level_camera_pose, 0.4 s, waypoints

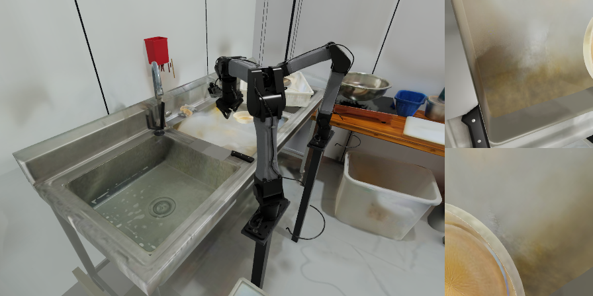R 193 537 1147, -32 94 9, 95 32 5, 5. L 35 442 956, 5 92 40, 68 -32 66, 51. Camera 707, 0 55 84, 100 0 0
R548634537468594509595532505005 L509610489505592540568468566051

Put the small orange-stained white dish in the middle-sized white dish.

R556623546467594513594533501000 L503609472497594535570477568062
